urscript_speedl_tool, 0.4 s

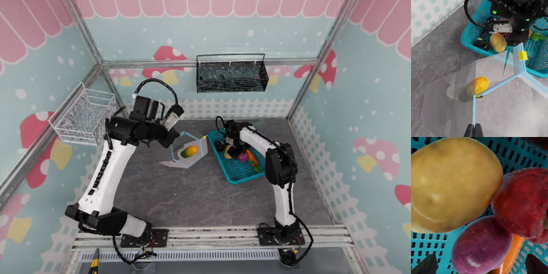R 198 806 537, 23 96 15, 75 -27 60, 83. L -114 518 433, 48 73 49, 68 4 -73, 1. Camera 876, 0 77 63, 100 0 0

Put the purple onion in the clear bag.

speedl(in_tool([-0.030, -0.006, 0.074, 0.03, -0.09, 0.01]), a=5) # right
rq_move(26) # right
speedl(in_tool([0.000, 0.000, 0.000, 0.00, 0.00, 0.00]), a=5) # left
rq_move(255) # left
